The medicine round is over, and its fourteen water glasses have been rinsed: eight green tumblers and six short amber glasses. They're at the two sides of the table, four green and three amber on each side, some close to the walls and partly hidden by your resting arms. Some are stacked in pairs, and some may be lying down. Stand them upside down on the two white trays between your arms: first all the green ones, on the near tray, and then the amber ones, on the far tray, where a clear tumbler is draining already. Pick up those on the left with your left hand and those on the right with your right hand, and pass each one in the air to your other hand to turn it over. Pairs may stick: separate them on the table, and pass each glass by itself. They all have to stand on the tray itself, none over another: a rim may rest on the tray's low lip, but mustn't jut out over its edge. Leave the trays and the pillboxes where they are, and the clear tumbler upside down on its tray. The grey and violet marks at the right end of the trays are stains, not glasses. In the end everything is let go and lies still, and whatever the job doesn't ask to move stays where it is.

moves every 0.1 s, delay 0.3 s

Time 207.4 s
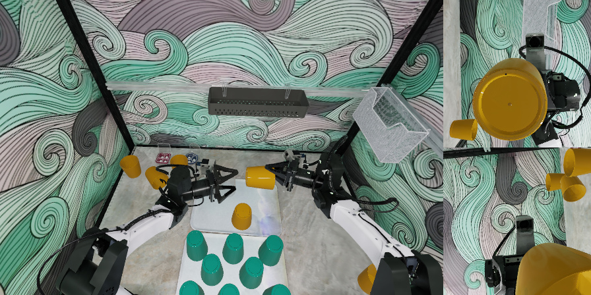C546 R536639361409509540506599491008 L512647354596502529502400502091

R498488494504498501493 L499498499
R498488494504498501493 L499498499
R498488494504498501493 L500498499
R498488494504498501493 L500497499
R498489494503498501493 L500497499
R498492495 L500497499
R498496498 L500497499
L500497499
L500498499
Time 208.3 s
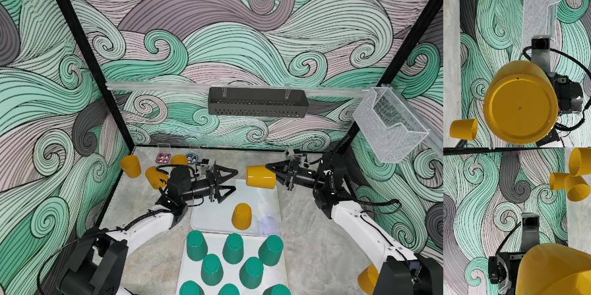C546 R536636360409507540505600494008 L512647354596502529502400502091

hold
hold
hold
hold
hold
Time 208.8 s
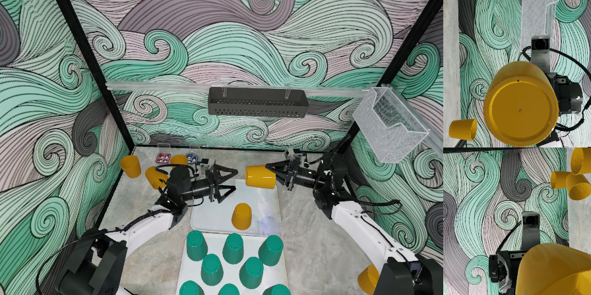C546 R535636360408507539505600494008 L512646353596502529502400501091

R496502498500503500493
R491504495500505501493
R482505492500506501493
R477506490500506500493
R475504492500506500493
R476503494500506500493
R481503497499506500493
R486504499499506500493
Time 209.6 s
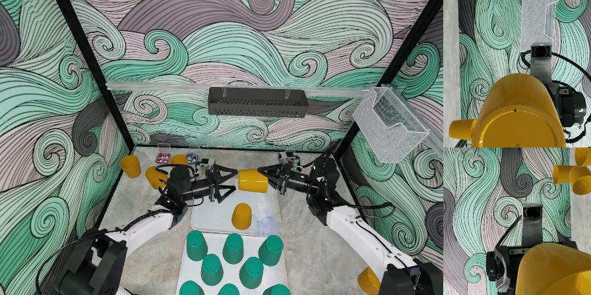C546 R527636355408506539505600495008 L512646353596502529502400501091

R494504502499506500493 L500500500499500500460
R501504504499506500493 L500500500500500500460
R504503504500505500493 L500501500499500500460
R504503504500505500493 L500501501499500500460
R504503504500505500493 L500502501499500500460
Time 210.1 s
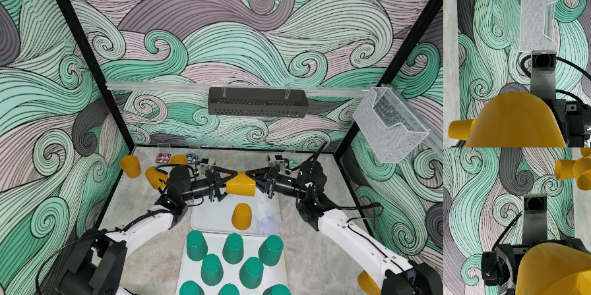C546 R518636353408507539505600494008 L511646353596501529501400501073

R504503504500505500493 L500502501499500500460
R505503504500505500529 L500502501
R505503504500505500529
R505503504500504500522
R505506503499503499500
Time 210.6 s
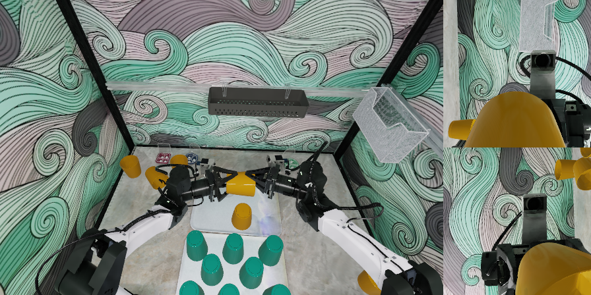C546 R518636353408507540505600494010 L511646353596501529501400501072

R515509501498502498500 L490501501500500502490
R526510499497502498500 L479502501500500503490
R537512493496502496500 L476504502501500508490
R544515490495502493500 L479504501502502512490
R542519486494501491500 L486505498503504515490
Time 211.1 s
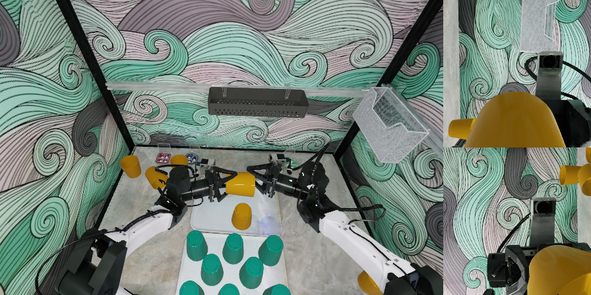C546 R520634353410504542503600497035 L510647354596502529502400503072

R539526480492501487500 L490504500504505517490
R537534476489502483500 L490504501505505519490
R533537476487502483500 L491504501504504518490
R533537474486502481500 L490507500504504520490
R535535473486503480500 L489512501503504521490
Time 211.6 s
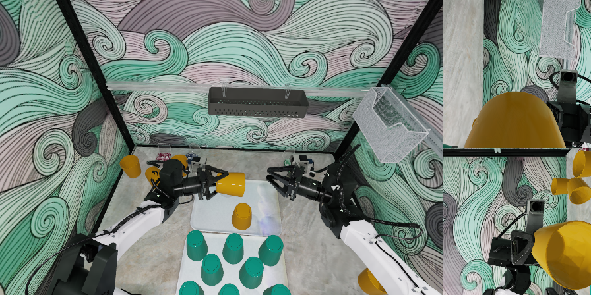C546 R536632349413509548510600498035 L503650356594516530516401502072

R532530474488502482500 L488513502502503520490
R533529471488503481500 L487516504501503521490
R535531469487504480500 L487522505499503522490
R533529472488504481500 L488522505499503521490
R534529469488504481500 L487522504499503521490
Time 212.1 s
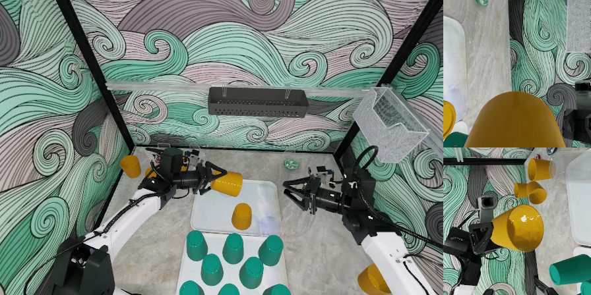C546 R549639339421533552531594487035 L499650358589535528539408494072

R535529467487503480500 L486521503500503522490
R533527469488503482500 L487518503500503520490
R534526468487503482500 L486518504500503521490
R535526465487503481500 L486519504499503522490
R532523467488503483500 L488517503499503520490
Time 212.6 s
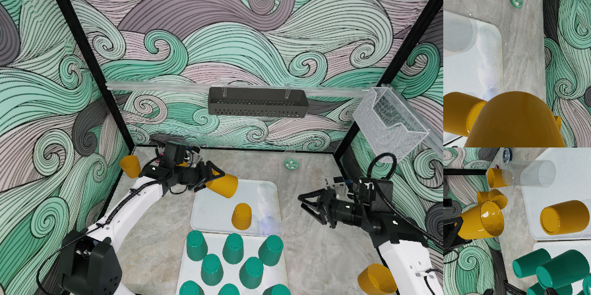C546 R562645331435553554549584476035 L495655361579555528559420491072

R532523465488503482500 L488518502499503521490
R533523464487503482500 L486518501499504522490
R531521467487503484500 L489516501499504521490
R533521466487503483500 L490517501499504521490
R533521464487503482500 L489518500499504522490
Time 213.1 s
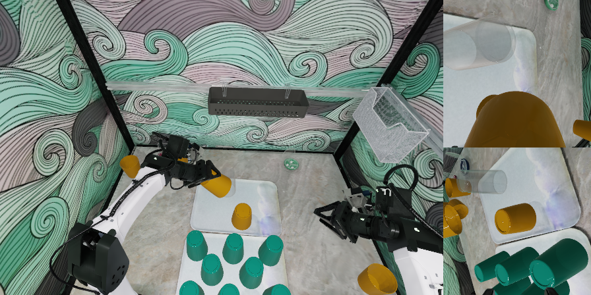C546 R573650323450568553562571467035 L490658364566569530574434489072

R530519465488503484500 L489517500499504520490
R531519464487503484500 L488516501499504521490
R532521463486503484500 L487516501499504523490
R529522465486502486500 L489514501499504521490
R529523464486502485500 L489518502498504522490
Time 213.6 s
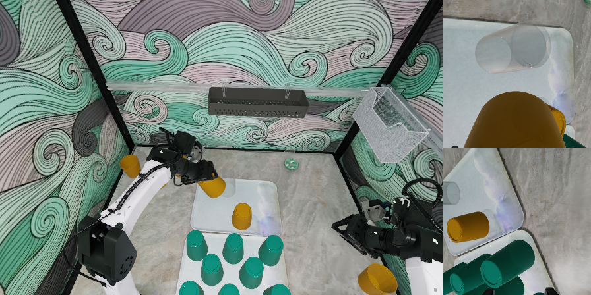C546 R586655314472581551573553457035 L486662367549581531587453486072

R530526462485503485500 L487522502498504523490
R526525464485503487500 L488522502498503521490
R525526466485503488500 L491531504498503520490
R525527469485502488500 L494539506499503520490
R526529470485503488500 L497544509499503519490
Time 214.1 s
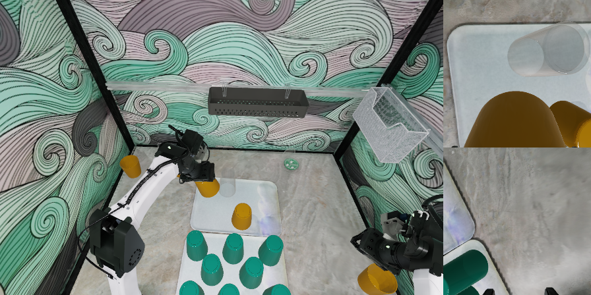C546 R599659305495588547579532447035 L483666369530590532595474482072

R523528476487502488500 L498547508499503516490
R519526481489502490500 L499543507499502512490
R515524485490502492500 L498536505499502509490
R513521487491502494500 L500528505500502507490
R511519488492502496500 L501525504500502506490
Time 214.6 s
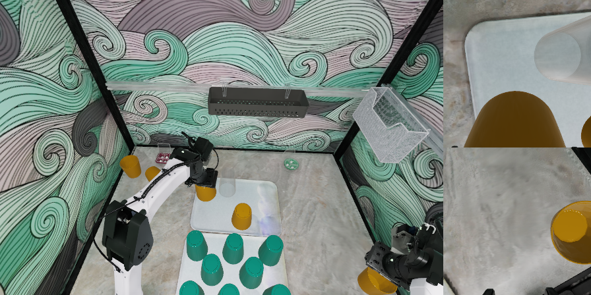C546 R609666297514592537580512441035 L482679372514594532598492480072

R507516489493501498500 L501520502499502506490
R504516490493501499500 L501520500498502505490
R502517492493501500500 L501519498498502505490
R501519492493501501500 L500520497497502504490
R501519492493502501500 L500521496497502505490
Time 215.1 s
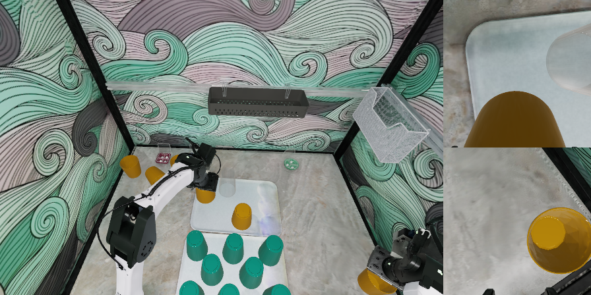C546 R614670295524591533579502439035 L482686374510594534598497480072

R500519492493502501500 L500521497497502504490
R499517493493501501500 L500521496497502504490
R498515492493501502500 L500518496497502504490
R497512492494501503500 L500515496497502504490
R496512491494501503500 L500513496497502504490
